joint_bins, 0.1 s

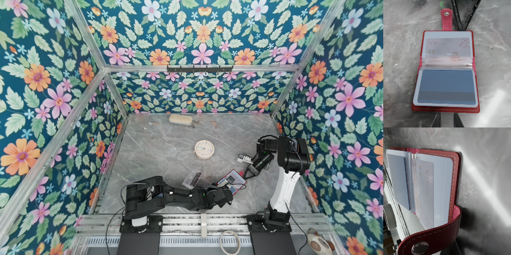R joints -9 123 67 -72 -33 -63, 229 -252 11, -43 63 -65, 47 -46 -75, 0. L joints -79 102 52 1 -23 -21, 141 -102 70, 49 -53 -70, -76 -65 -4, 14. Camera -110 62 911, 62 0 -78, 0 -100 0

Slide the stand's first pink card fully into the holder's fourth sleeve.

130 120 123 133 129 135 0 123 121 121 128 124 125 0
